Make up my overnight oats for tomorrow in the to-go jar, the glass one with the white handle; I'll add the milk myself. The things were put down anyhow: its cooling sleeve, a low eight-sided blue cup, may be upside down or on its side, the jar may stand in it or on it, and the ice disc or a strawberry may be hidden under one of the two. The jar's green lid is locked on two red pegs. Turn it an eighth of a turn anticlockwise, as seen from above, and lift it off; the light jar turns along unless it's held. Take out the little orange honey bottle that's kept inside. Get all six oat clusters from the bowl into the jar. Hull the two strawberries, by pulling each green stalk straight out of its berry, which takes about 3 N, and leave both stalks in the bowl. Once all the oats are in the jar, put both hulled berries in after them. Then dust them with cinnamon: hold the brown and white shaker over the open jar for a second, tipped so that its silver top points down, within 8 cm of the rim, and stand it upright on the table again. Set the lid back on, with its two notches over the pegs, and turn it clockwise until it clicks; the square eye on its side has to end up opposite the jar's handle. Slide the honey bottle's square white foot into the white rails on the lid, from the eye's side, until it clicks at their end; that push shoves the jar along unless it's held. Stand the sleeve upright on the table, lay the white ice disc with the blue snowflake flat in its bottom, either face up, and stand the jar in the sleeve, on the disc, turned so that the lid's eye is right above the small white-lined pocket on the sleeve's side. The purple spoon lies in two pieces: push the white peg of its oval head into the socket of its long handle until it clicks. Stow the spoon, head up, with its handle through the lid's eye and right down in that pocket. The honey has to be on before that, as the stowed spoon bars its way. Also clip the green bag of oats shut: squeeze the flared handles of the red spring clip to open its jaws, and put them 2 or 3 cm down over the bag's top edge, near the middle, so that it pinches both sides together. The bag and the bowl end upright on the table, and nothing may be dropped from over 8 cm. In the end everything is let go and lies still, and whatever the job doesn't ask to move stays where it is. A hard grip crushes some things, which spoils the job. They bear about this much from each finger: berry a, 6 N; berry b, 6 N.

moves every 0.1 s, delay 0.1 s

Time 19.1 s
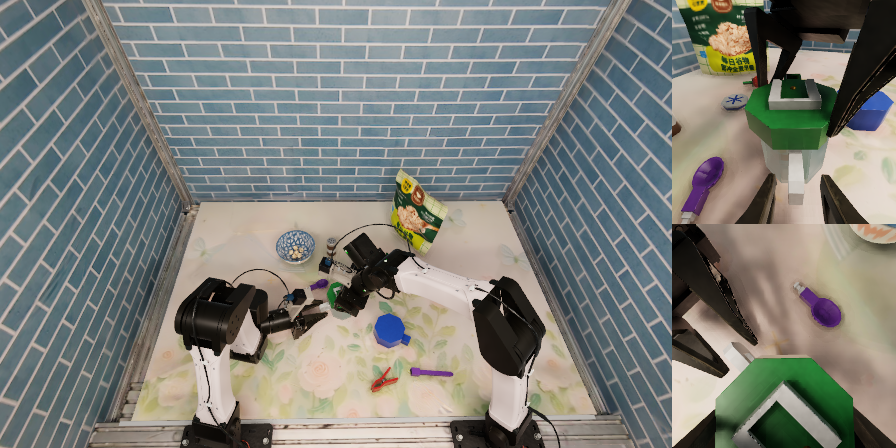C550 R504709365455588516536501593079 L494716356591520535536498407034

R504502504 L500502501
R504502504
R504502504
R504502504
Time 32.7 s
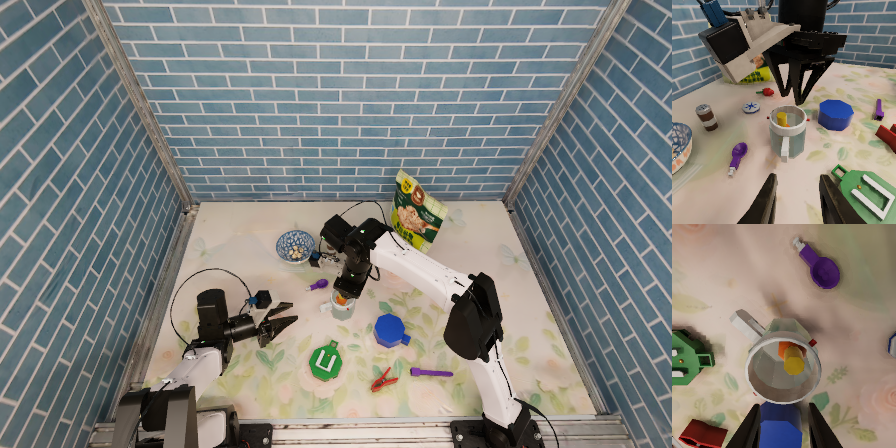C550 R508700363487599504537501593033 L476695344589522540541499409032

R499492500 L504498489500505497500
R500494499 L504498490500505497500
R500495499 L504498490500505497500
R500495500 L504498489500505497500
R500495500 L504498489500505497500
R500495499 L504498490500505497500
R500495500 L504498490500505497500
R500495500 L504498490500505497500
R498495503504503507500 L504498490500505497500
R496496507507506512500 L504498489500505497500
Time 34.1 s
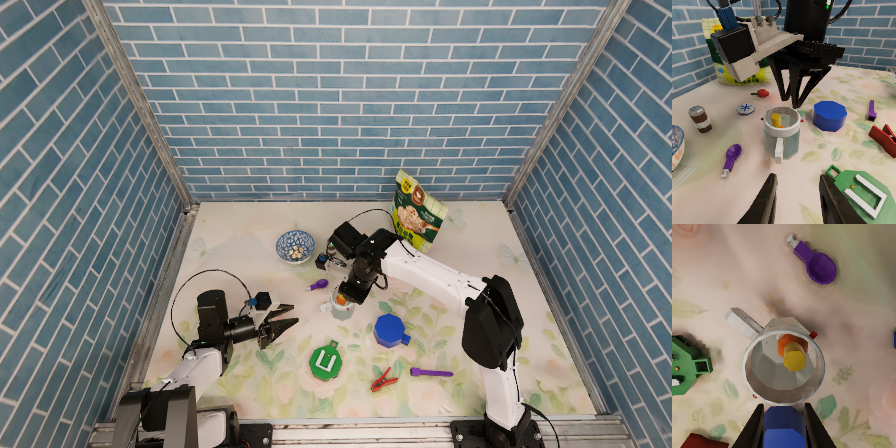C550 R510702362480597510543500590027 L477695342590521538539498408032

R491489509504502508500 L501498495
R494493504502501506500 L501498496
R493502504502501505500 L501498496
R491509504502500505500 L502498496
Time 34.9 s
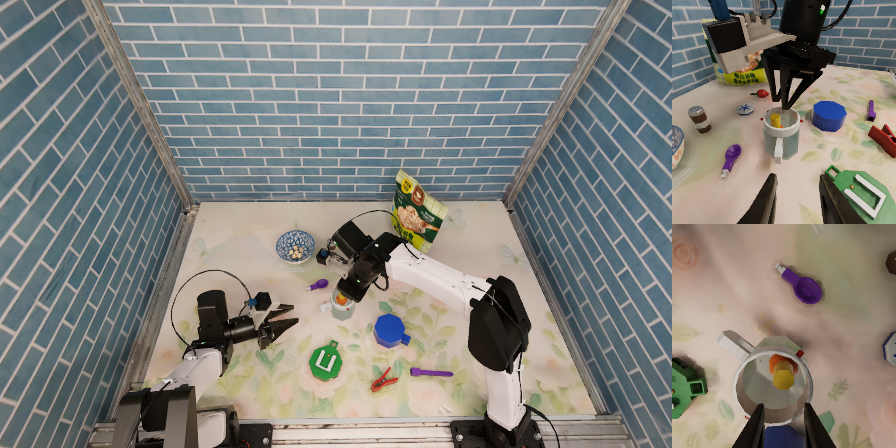C550 R507703365473595516546498589027 L477695342590521537539498408032

R494518502 L502498496
R493520501 L501498496
R493520501 L501498496
R493520500 L501498496
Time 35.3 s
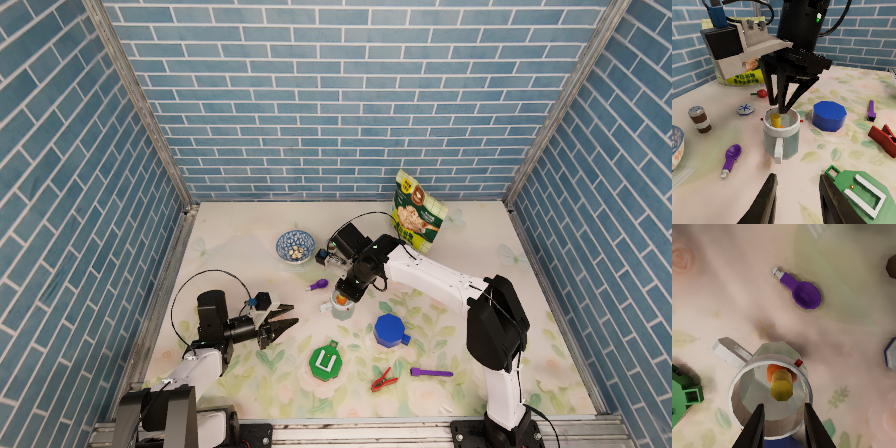C550 R506705366472595517547498588027 L477695342590521537539498408032

R493518500 L501498496
R494515499 L501498496
R495513499 L501498496
R496511498 L502498496
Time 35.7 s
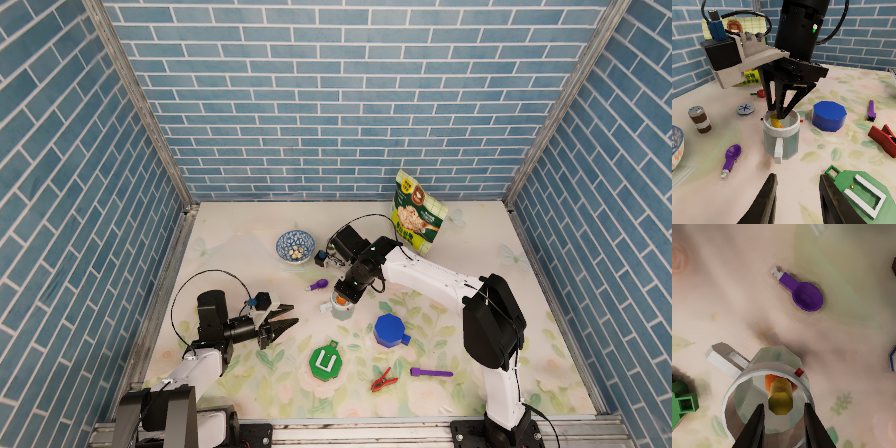C550 R506707366472595517547498588027 L477695342590521537539498408032

R496511498 L502498496
R496511498 L502498496
R496511498 L501498496
R496511498 L501498496
R496511498 L501498496
R497510497 L501498496
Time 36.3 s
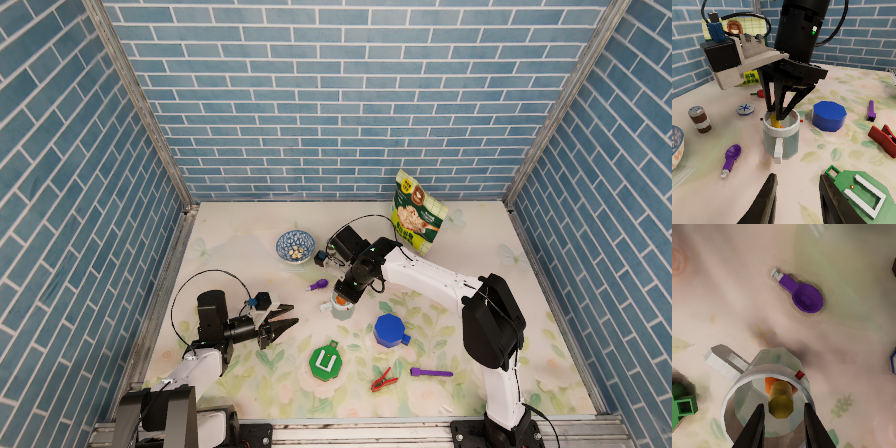C550 R505708367472594517547498588027 L477695342590521537539498408032

R498507498 L501498496
R499503499 L501499496
R498502500 L501499496
R498502500 L501499497
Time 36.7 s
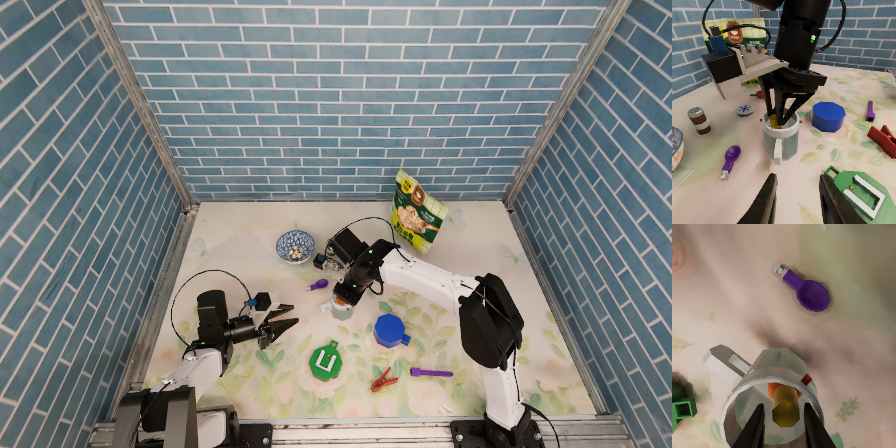C550 R505709366472595516546499589027 L477695342591520537538498408032

R498502500 L501499497
R498502500 L501499497
R498502500 L501499497
R499502500 L501499497
L501499497
L501499497
L501499497
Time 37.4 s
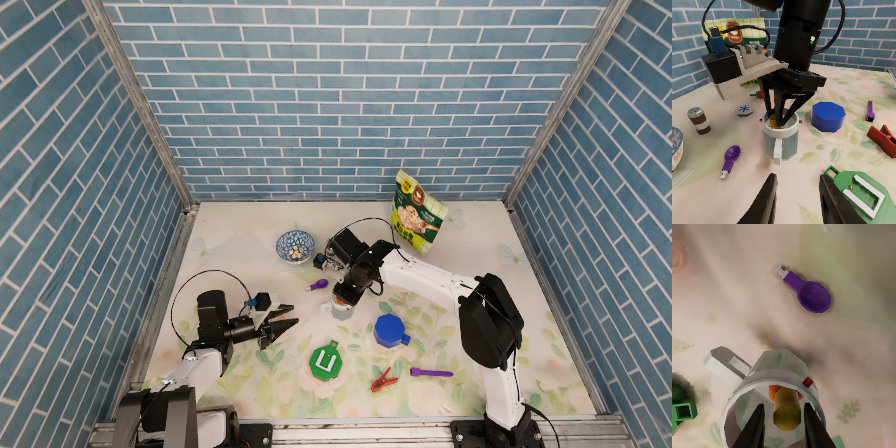C550 R505710366472595516546499589027 L477695342591520537538498408032

L500499497
L500500498
L500500498
L501500498
L501500498
R500500500499500500495 L501500498
R500500500499500500495
R500500500499500500492
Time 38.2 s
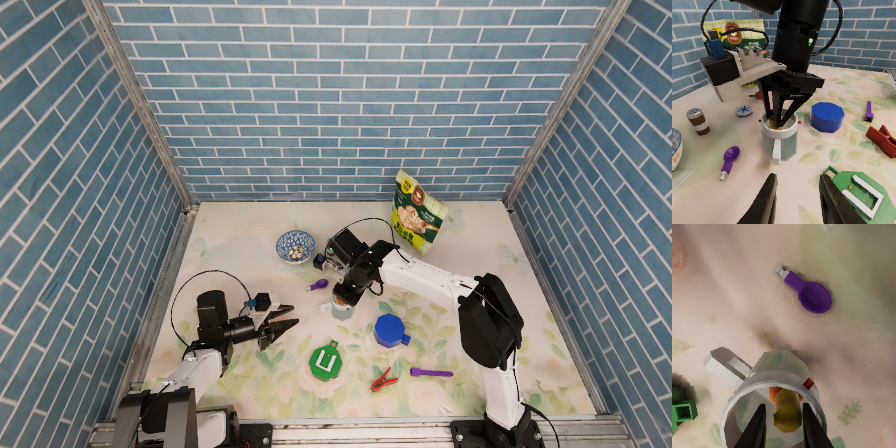C550 R505710366472595516546499589024 L477695341591520537538498407032

R500498501500500500492
R500497501500500500492
R500496501500500500492
R500496501500500500495
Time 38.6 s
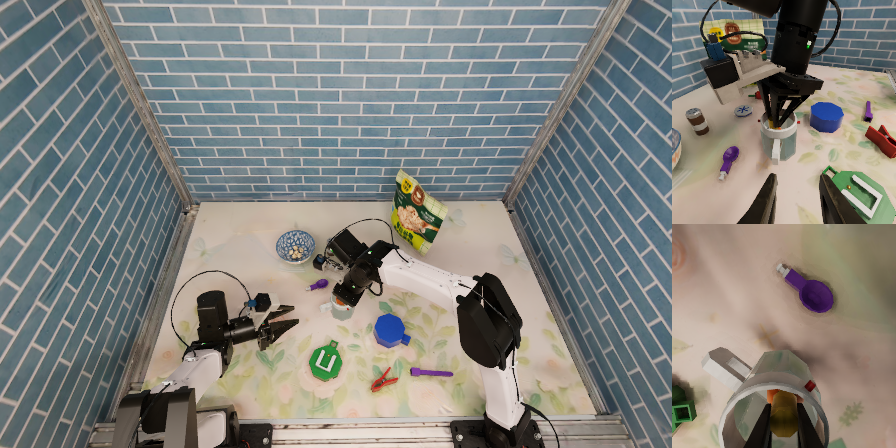C550 R505711366472595515546500589017 L478695341591520536538498407032

R500496501500500501495
R503473494499500500506
R506450487498500499500
R506436487
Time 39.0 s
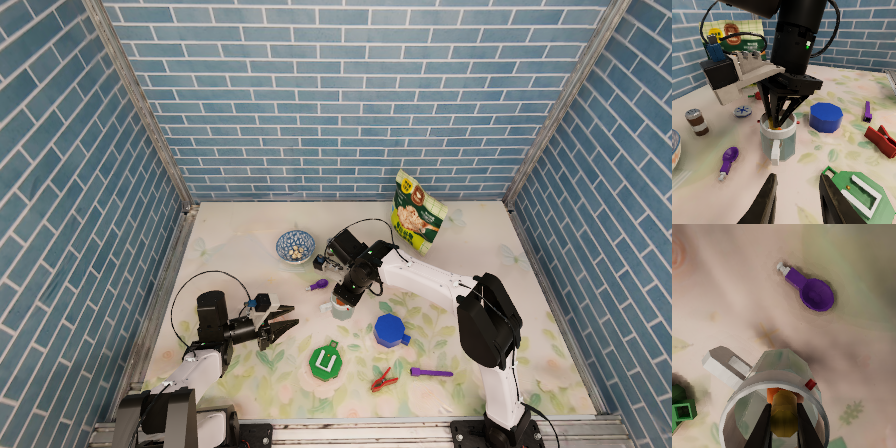C550 R505710365473595514546500589017 L478695341591520536537498407032

R503429489
R505432489
R509436489
R510439490
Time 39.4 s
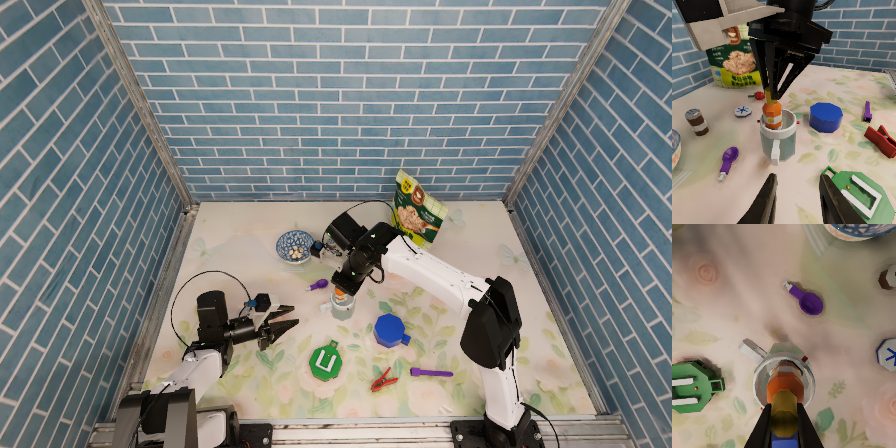C550 R504693365472595515546500589017 L478695341591520536537498407032

R511443490
R522454499499500498500
R534466507498500498500
R553505514498500497500
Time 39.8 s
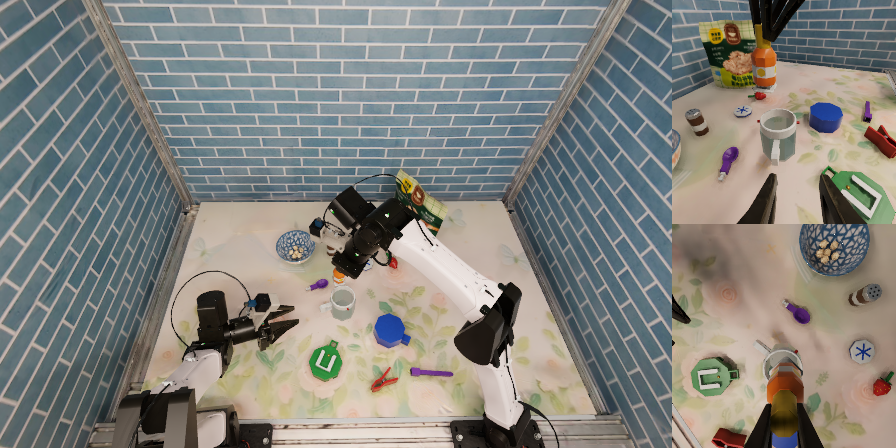C550 R504674366468593518546499589017 L478695341591520536537498407032

R566536523
R573549520
R565532523506496504500
R553517526512494509500
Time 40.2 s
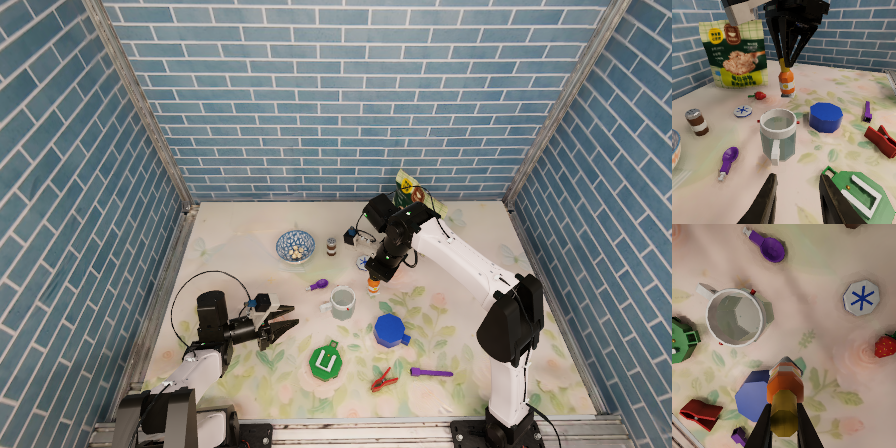C550 R528693369479597507551505586017 L478695341591520536537498407032

R551516523513493509500
R531505516511493507500
R512494510509494505500
R496482508509494505500
